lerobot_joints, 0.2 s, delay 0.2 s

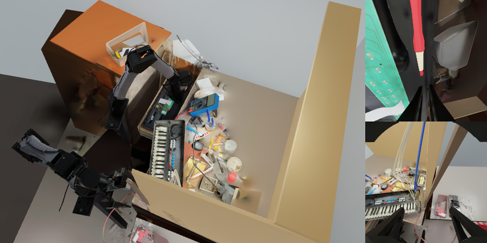R joints -21 51 65 -48 -17 -12, 275 -275 407, 85 0 -53, 0 -100 0, 92. L joints 33 123 66 -25 9 -42, 323 419 18, 17 -6 -98, 95 -25 18, 13. Camera 504 -511 1355, -9 51 -86, 99 17 0
{"right_j1.pos": -20.6, "right_j2.pos": 50.7, "right_j3.pos": 65.3, "right_j4.pos": -48.1, "right_j5.pos": -16.6, "right_j6.pos": -11.8, "right_grip.pos": 100, "left_j1.pos": 33.4, "left_j2.pos": 123.4, "left_j3.pos": 65.8, "left_j4.pos": -25.1, "left_j5.pos": 8.8, "left_j6.pos": -42.4, "left_grip.pos": 14}

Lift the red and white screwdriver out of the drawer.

{"right_j1.pos": -20.6, "right_j2.pos": 50.7, "right_j3.pos": 65.3, "right_j4.pos": -48.1, "right_j5.pos": -16.6, "right_j6.pos": -11.8, "right_grip.pos": 100, "left_j1.pos": 33.4, "left_j2.pos": 124.3, "left_j3.pos": 65.6, "left_j4.pos": -24.4, "left_j5.pos": 8.6, "left_j6.pos": -42.4, "left_grip.pos": 21}
